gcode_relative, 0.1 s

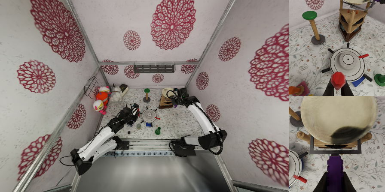R 335 -234 252, 57 8 -81, 15 -99 0, 21. L 227 113 242, 66 -56 -50, -64 -77 1, 11. Camera -129 58 897, 64 0 -77, -1 -100 -1

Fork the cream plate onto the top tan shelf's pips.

T1 G91 G1 X0.1 Y0.6 Z-5.0 A0.3 B-0.1 C0.2 S8.8
T2 G91 G1 X0.0 Y0.0 Z0.0 A0.0 B0.0 C0.0 S0.0
